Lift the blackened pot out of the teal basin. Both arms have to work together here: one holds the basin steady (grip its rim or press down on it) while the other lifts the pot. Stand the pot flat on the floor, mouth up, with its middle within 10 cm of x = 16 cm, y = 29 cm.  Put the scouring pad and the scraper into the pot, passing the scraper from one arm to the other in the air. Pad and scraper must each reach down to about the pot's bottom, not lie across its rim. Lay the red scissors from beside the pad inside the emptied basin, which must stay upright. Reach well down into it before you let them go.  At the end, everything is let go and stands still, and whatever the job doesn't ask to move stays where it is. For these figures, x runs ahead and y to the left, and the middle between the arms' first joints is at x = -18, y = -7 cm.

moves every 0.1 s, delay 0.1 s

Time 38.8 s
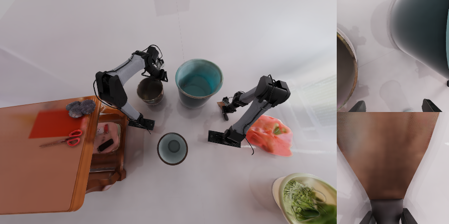C572 R612727317499600498599501511028 L477651358539592505588464470062

R496470496499501503490 L516481483496516487500
R493458495500502505490 L521477479495519484500
R489449492500502507490 L524475477494521483500
R482445489501503510490 L527474478494521482500
R476446485500504513490 L529476478493522482500
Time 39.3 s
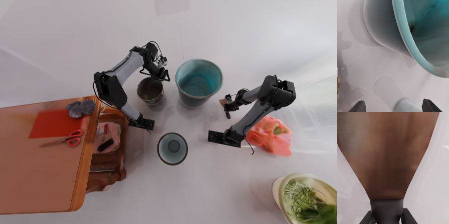C572 R614716320499600503600501510028 L484641354555583495572449453062

R472447482501505516490 L531481478492522482500
R471447483502506517490 L531486479491522483500
R469447483504506518490 L533488478490522483500
R468447484505506519490 L533486478491522483500
R466448484506507520490 L534486478491521483500
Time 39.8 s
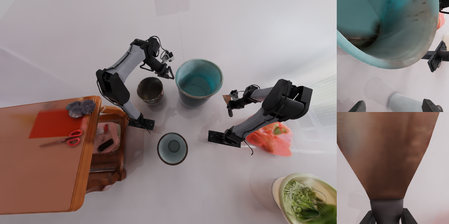C572 R610698320488598513599512503028 L495630349568569477545435439062

R465448484506507520490 L533485477491521483500
R464448485507507520490 L533487478491520483500
R463448485507507521490 L532488479490520484500
R462449486508507521490 L530492481490518486500
R462450487508507521490 L529495483491516488500
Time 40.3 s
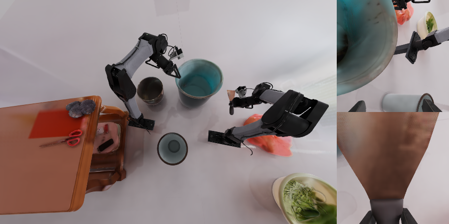C572 R606680320475593528596526497028 L507622344573554458514429431062

R461450489509507521490 L523501486492512492500
R461451491509507520490 L520504490492509495500
R460451493509507520490 L513507494492505498500
R459452495510506520490 L509510496492503500500
R457453496510506519490 L505511497492502501500
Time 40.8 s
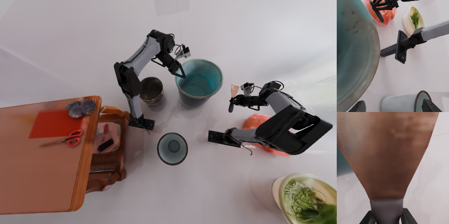C572 R598664320466584542591541492028 L513619341572548450500428430062

R456454498510505519490 L505512497492501501500
R453456498509504519490 L505512498492501502500
R451459497508503520490 L505512498492501502500
R451460497508502520490 L504512498492501502500
R452461498508502520490 L502507497495500502500
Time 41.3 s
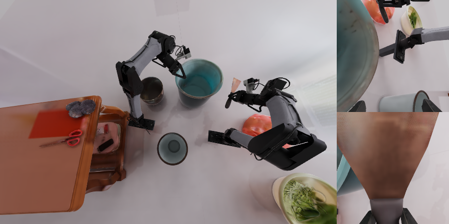C572 R588649323458572555584554492028 L515622341571546448500425434062

R453462500509502519490 L500501496497500501500
R456461503511502518490 L499498496
R458459508514502517490 L498499497
R460457511516501516490 L498499498
R459456513517500517490 L498499498
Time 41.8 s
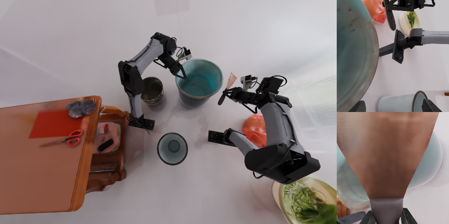C572 R574638325450560562573568493028 L515623341571545447499424435062

R460455514518500517490 L498499498
R460454516520500517490 L498499498
R461453517522500516490 L498499498
R462452519524500515490 L498499498
R465451522526502514490 L498499498
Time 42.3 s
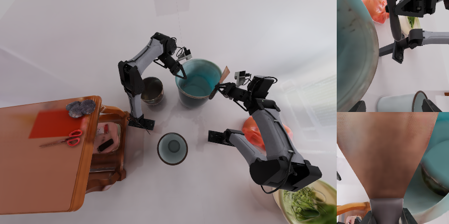C572 R559629330440541568559581503028 L515623341571545447499424435062

R467451522528503515490 L498499498
R468452522528504516490 L498499498
R469457520526504517490 L498499498
R469458517525504517490 L498499498
R481459511523504513490 L498500498
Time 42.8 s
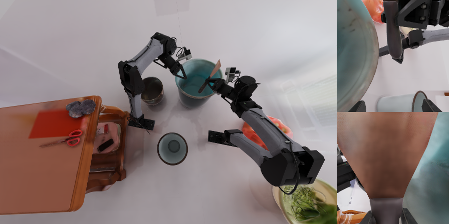C572 R544625338435520574546587517028 L515623341571545447499424435062

R484463507520504512490 L498499498
R486467504519503510490 L498500498
R482474501516501509490 L498500498
R488477498513501507490 L498500498
R492477497512501506490 L498500498
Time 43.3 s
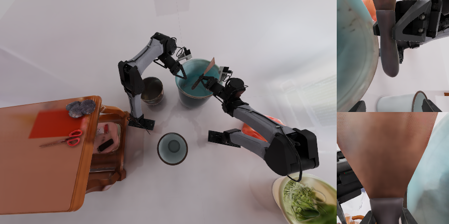C572 R536624341435509575539589524028 L515623341571545447499424435062

R494478496511500505490 L498499498
R493483495510499504490 L498500498
R493486494508499503490 L498500498
R492486493508499503490 L498500498
R492486493508499503490 L498499497
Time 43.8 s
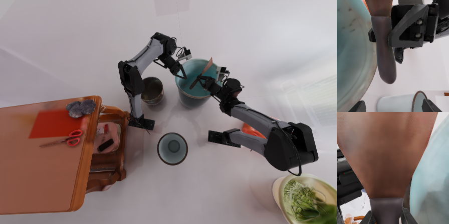C572 R534624342434507575537589525028 L515623341571545447499424435062

R493487494508499503490 L498500497
R496486494508499503490 L498499498
R498484494509500503490 L498498498
R498481493509500503490 L499498498
R498481493509500503490 L499498498
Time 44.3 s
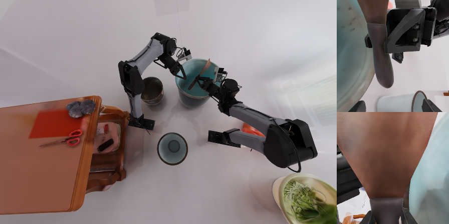C572 R532626342433507574537590525028 L515623341571545446500424435062

R498481493509500503490 L498498498
R499481493509500503490 L498498498
R500482494508500503490 L499498498
R501482496507500502490 L499499498
R501483497506500502490
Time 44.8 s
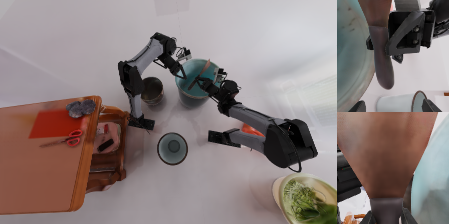C572 R532625341433504574536589528028 L515623340571545447499424435062

R500487497504500501490
R500494498
hold
R500503501
R500503501
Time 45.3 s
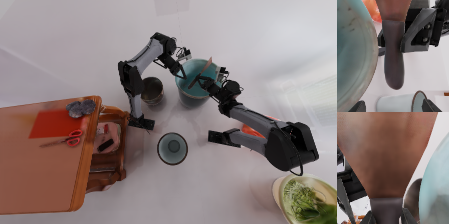C572 R532621340433499574534588532028 L515623340571545447500424435062

R500503501
R500503501
R500503501
R500503501
R500503501
R500502501
R500502501
R500502501 L509501499499498500500
R500502501 L520502499499495499500
R500502501 L530504496501494497500
L538504501507495492500
L539502510512496488500
L537502515514497486500
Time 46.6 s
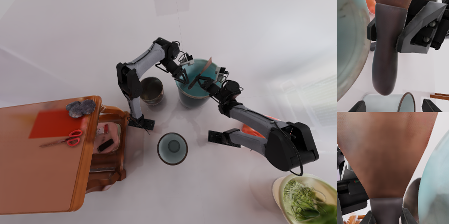C572 R532621340433500574535589531028 L519624332569546445510417445062

L533503515513498486500
L530502513513499487500
L528500512514500486500
L524497514515501486500
L522497514515501486500
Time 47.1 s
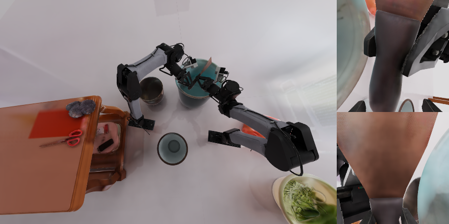C572 R532622340433501574535589531028 L523627330570546445512416446062

L520498513514501487500
L520499510514502487500
L520500509514502487500
L520499511514502487500
L519497513514501487500
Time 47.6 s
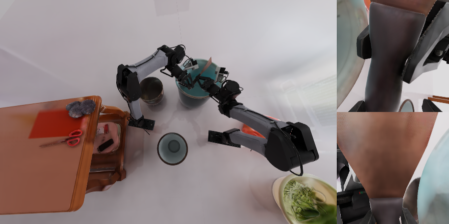C572 R532622340433501574535588531028 L524629328569546444512416447062

L519496516515501486500
L518496516515501486500
L518496516515501486500
L518496516514501487500
L518496516514501487500
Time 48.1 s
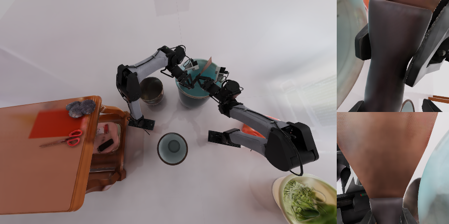C572 R532621340433500574535588531028 L525629328570545444511417445062

L516495515513501488460
L515496515512501489460
L514493512509501489460
R501504500 L514489508507502488471
R501504499 L514489507507502488471
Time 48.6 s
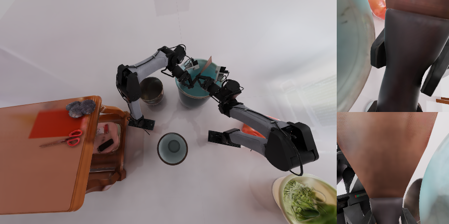C572 R532620341433500574535588532028 L525630330570549448511420441030

R500504499 L513490507506502489471
R499504498 L512490506505502489490
R498504498 L511490505505502490490
R498505498 L510490505504502491490
R497505497498498501490 L509491504504502491490
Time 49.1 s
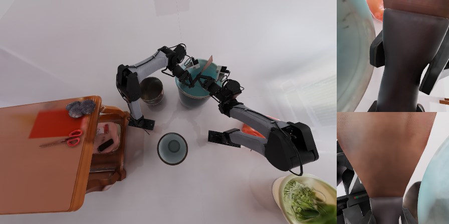C572 R533620342435499576536587533028 L526630331571548449509422439030

R497506497497498501490 L508491503503502492490
R496506496497497501490 L508492503503502493490
R496507496497497501490 L507493502502502493490
R495507495497497501490 L506493501502502494490
R495508495496496501490 L505494501502501495490
